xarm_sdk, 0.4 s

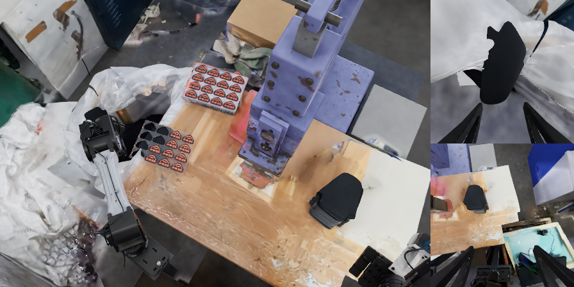R 276 -281 312, 49 -2 -87, 0 -100 2, 95. L 268 691 -329, 30 60 -74, 89 11 45, 66. Camera 11 -44 1176, 29 23 -93, 62 -79 0
right.set_servo_cartesian([276.4, -281.5, 312.3, 178.9, -29.3, 0.3])
right.set_gripper_position(850)
left.set_servo_cartesian([267.8, 691.1, -328.6, 148.7, -30.1, 113.8])
left.set_gripper_position(590)

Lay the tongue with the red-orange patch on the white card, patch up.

right.set_servo_cartesian([276.4, -281.4, 312.4, 178.9, -29.3, 0.3])
left.set_servo_cartesian([267.7, 695.4, -345.1, 150.8, -28.8, 112.8])
left.set_gripper_position(596)
